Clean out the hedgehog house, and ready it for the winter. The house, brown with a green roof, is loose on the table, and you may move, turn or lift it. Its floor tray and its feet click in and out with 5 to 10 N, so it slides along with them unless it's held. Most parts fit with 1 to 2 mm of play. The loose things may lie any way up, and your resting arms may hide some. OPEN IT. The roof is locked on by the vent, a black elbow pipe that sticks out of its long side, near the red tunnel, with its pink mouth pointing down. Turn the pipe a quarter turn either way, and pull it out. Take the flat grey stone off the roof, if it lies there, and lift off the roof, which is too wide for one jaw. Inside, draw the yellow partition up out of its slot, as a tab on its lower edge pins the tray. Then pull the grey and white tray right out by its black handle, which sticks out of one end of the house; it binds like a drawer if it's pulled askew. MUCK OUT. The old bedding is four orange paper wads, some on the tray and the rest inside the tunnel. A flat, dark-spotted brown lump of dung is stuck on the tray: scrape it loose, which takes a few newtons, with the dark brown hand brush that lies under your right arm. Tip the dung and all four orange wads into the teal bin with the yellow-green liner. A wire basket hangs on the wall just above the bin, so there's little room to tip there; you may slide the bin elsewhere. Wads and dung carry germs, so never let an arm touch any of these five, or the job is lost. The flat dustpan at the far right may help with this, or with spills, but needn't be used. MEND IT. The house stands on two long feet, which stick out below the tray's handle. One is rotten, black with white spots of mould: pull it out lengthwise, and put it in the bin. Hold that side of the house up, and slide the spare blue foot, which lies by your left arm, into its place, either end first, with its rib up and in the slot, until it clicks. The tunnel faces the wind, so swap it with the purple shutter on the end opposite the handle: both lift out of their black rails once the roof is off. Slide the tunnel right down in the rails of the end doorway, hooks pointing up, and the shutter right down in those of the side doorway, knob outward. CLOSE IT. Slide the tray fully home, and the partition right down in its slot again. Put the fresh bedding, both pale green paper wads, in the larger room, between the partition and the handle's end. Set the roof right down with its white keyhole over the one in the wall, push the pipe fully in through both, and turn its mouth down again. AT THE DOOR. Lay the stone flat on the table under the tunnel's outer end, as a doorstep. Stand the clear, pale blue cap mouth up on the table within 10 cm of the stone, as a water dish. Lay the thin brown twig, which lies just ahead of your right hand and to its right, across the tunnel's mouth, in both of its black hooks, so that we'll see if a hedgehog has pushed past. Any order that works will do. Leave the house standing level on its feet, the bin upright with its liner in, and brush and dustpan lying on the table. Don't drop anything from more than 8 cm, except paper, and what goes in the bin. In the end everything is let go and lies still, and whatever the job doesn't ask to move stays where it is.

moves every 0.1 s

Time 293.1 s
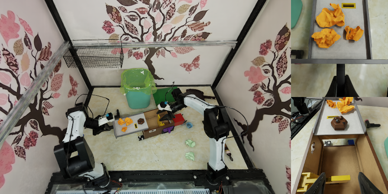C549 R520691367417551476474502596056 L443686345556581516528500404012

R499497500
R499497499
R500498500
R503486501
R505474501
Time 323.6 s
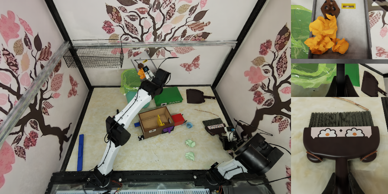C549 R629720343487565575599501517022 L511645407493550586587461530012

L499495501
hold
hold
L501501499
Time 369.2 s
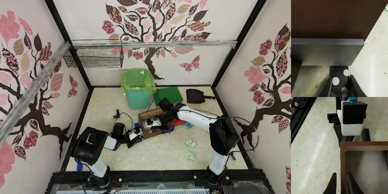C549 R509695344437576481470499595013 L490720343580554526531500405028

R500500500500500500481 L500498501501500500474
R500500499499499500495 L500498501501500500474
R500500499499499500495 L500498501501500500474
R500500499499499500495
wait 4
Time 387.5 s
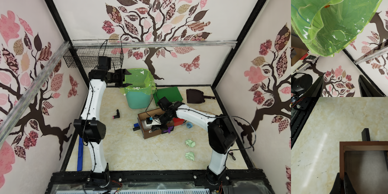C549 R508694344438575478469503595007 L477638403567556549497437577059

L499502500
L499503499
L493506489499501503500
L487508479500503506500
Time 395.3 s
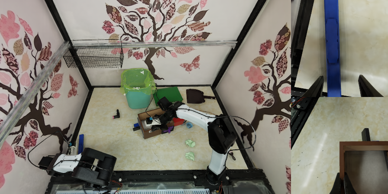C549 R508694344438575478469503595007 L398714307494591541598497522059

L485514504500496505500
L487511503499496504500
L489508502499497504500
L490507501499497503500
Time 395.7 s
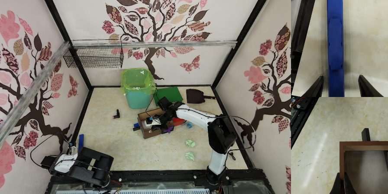C549 R508694344438575478469503595007 L397718308492590542597498523059

L491508501499497503500
L492509501499498502500
L493510501498498502500
L493507500498498503500
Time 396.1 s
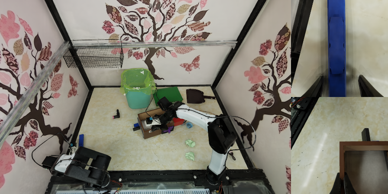C549 R508694344438575478469503595007 L396720309492590542597498523059

L493504500499498503500
L493501499498497503500
L493500498498497502500
L494501498498497502500
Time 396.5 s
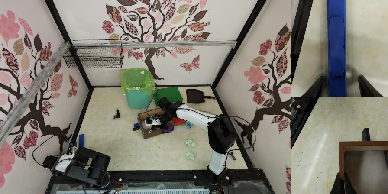C549 R508694344438575478469503595007 L396721309491590542597498523059

L494501498498498502500
L495501498498498502500
L497501498
L498501499
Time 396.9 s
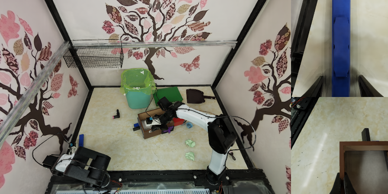C549 R508694344438575478469503595007 L394721309489591541597500525059

hold
hold
hold
hold
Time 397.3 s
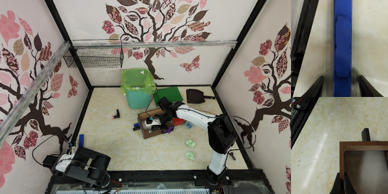C549 R508694344438575478469503595007 L394721309488591540597501526059

R500498501 L501500500500500500460
R500497502498500500495 L501500500500500500460
R499495503497500499495 L501500500500501500460
R498494504496499499495 L501500500500500500473
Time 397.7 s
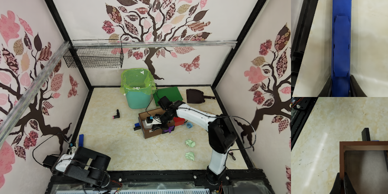C549 R510694345439576478471505596007 L394721308489591540597501526028

R495494503496498500495 L501500500500500500474
R494495502496497501495 L501500500500500500474
R494497500497497502495
R494498499498497502495
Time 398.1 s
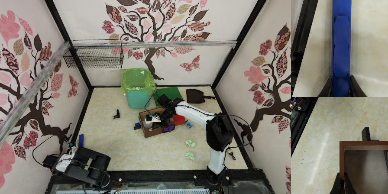C549 R509692346441577476472509596007 L394721308488591540597501526028

R494499498499497503495 L503489502500502500490
R494499498499497503495 L505479503500504500490
R494499498499497503495 L512476509501512499490
R494499498499497503495 L515477514501519500490
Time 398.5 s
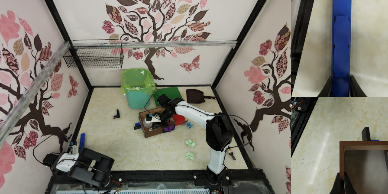C549 R509692347441577475472509595007 L397717309491591540598500520028

R495499498499497503495 L522483518501525500490
R495499498500498503495 L527488519502527500490
R495499497500498503495 L528488518504528500490
R495500497500498503495 L527487518505528501490
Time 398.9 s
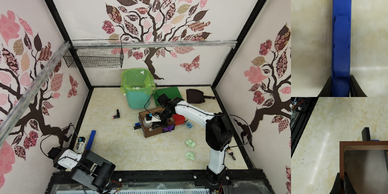C549 R509692347441577475472509595007 L406716313503592539600499495028

R495500498500498503495 L528486518506529500490
R496500498500498503495 L530484519506529500490
R496500499500498503495 L531484518506529500490
R496500499500498503495 L531484517506529500490
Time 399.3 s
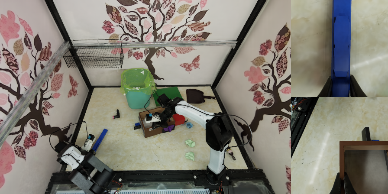C549 R509692347441577475472509595007 L415715317514592537594499466028

R496500499500498503495 L532488516505528499490
R496500499500498503495 L532491515504528498490
R497500499 L532495515504528498490
R497500499 L531498514503527498490
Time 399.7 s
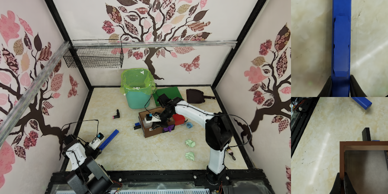C549 R509692347441576474471509595007 L425715320524592532580500440028

R497499499 L531500515502526498490
R498499499 L532501515502526499490
R499499499 L531500516502526499490
R499499499 L530500517502525500490
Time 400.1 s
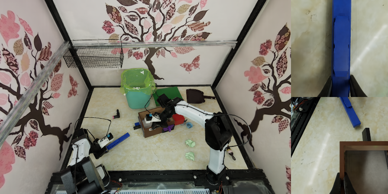C549 R509693347440576474470509595007 L436717323533592521559498419028

R499499499 L530500519503525500490
R499498499 L530498523504525500490
L528502523505520500490
L527508521505515500490
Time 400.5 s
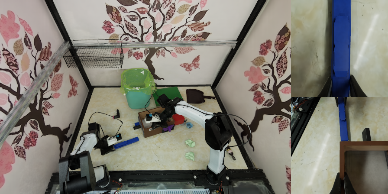C549 R509693347440575474470509595007 L447719327538592512534498406028

L525507518504508499490
L524506516503502499490
L523502515
L524500514501497499490
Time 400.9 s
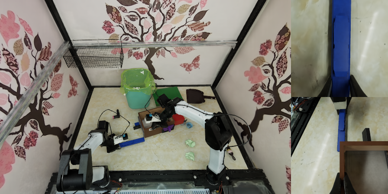C549 R509693347440575474470509595007 L455721330539592512527501404028

L524500514500496499490
L523499514500495499490
L515498513500495499490
L513497514501495500490
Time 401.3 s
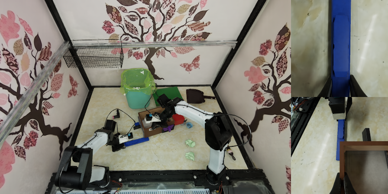C549 R509693347440575474470509595007 L462721331539591511527500404028

L512497514501496500490
L514497514501497500490
L511498513501497499490
L509497512501497499490
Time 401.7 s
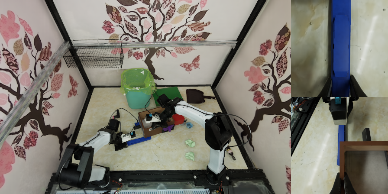C549 R509693347440575474470509595007 L466721333539592511529500404028

L508497511
L509497511
L510497511
L510497511
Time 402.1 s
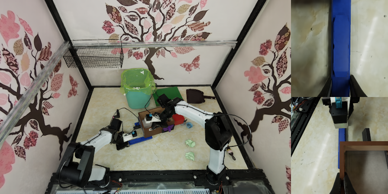C549 R509693347440575474470509595007 L468721334539592512529500404028

L507497510
L504497509
L502497509
L502497509
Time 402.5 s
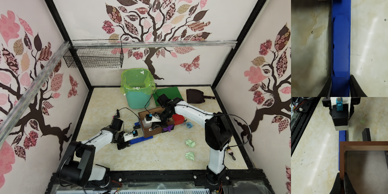C549 R509693347440575474470509595007 L469721335539592512530499405028

L502497508
L502498506
L501498505
L501497504
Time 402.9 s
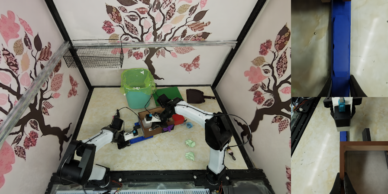C549 R509693347440575474470509595007 L470721335538592512530500405028

L501498504
L501498503
L501498502
hold
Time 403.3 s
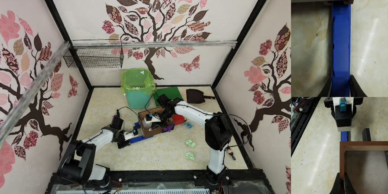C549 R509693347440575474470509595007 L470721336539591513530500405028

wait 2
R500500499501501500495 L500499500500500500521
R501502498 L500499500500500500521
R501503497503501501495 L500500500500500500519
R502504497503500501495
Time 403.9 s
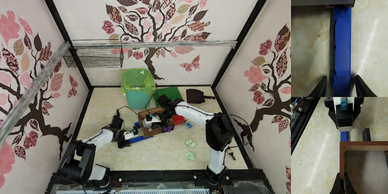C549 R509693346439575475470507595007 L470720337539591513530501405047

R502504497503500500495 L500501498
R501505497503500500495 L500501498
R501504497 L497501497501500497500
R501504498 L494501496502500494500
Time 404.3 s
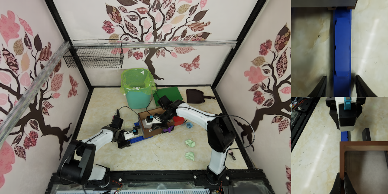C549 R509693345438575476469505595007 L470720337539591514531501405048

R501503499 L490501494504501487500
R501503500 L487501492505502482500
R502503500 L488500492507504478500
R502503500 L491498492509506476500
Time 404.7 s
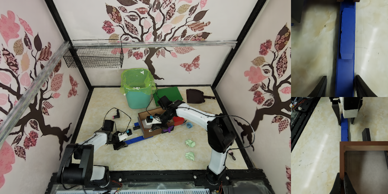C549 R509694345438574476469504595007 L464721336552583519535500406048

R502503500 L492498490509506477500
R501502501 L496498489509507478500
R501502501 L499499489508507481500
R502502501 L501498489507507483500
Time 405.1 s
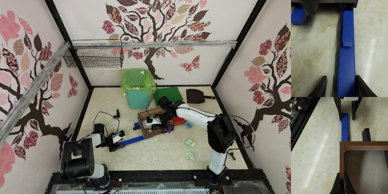C549 R509694345438575477469504595007 L460721336566571524534500406048

R502501501 L500499489506506485500
R502501501 L499499488505505485500
R502501501 L500499488503504488500
R502501501 L500499489503504490500
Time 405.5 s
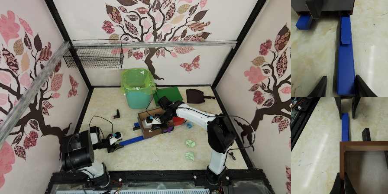C549 R509694345438575477469504595007 L458721335575560527532502405048

R502501501 L499499489503503492500
R502501501 L500500490501502493500
R502501501 L502500491500502495500
R501501501 L503500492499502496500
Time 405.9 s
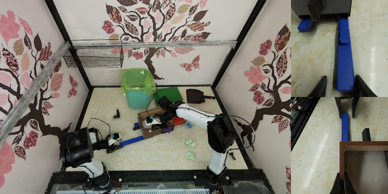C549 R509694345438575477469504595007 L457720335578556527531504405048

R502501501 L503500492498501497500
R502501501 L503500492497501497500
R501501501 L503500492497500497500
R501501501 L503500492497500497460
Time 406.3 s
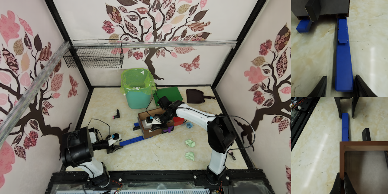C549 R509694345438575477469504595007 L458720334579556526530503405039

R501501501 L502500494498500497460
L502500495498500498471
L502500496498500498473
L502500496498500499473
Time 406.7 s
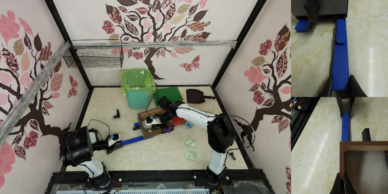C549 R509694345438575477469504595007 L458720334579555526530502404028

R501501501 L502500498499500499473
L502500498
L501500498
hold
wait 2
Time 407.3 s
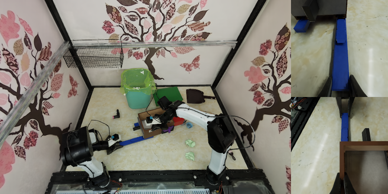C549 R509694345438575477469504595007 L458720333580555525530501404028

hold
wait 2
L502500501500498500490
L504500501500496500490
L503500501500497500490
